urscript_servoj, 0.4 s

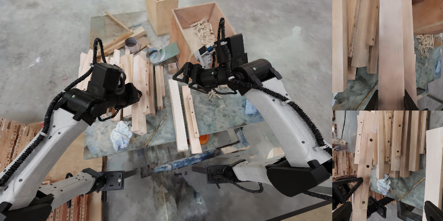R joints 20 91 93 -54 -32 36, 343 -81 283, 31 68 -67, 5 -71 -70, 94. L joints -28 81 76 -47 9 -45, 321 104 231, 47 -42 -78, 11 -85 52, 28. Camera 57 12 735, 36 -4 -93, -5 -100 2
servoj([0.3548, 1.5821, 1.6153, -0.9453, -0.5592, 0.6240]) # right
rq_move(1) # right
servoj([-0.4822, 1.4163, 1.3258, -0.8188, 0.1484, -0.7858]) # left
rq_move(180) # left

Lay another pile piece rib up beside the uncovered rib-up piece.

servoj([0.4263, 1.6390, 1.6644, -0.8506, -0.4780, 0.7130]) # right
rq_move(0) # right
servoj([-0.6453, 1.3386, 1.1944, -0.5079, 0.0347, -0.9787]) # left
rq_move(255) # left
